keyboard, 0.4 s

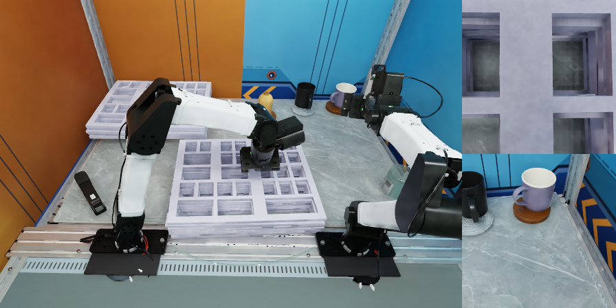R 409 434 715, 24 39 89, 97 -4 -24, 93. L 87 579 585, 2 89 46, 100 -5 5, 61. Camera 676, 1 67 74, 100 -1 0

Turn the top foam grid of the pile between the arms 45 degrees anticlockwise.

L> w1 x1
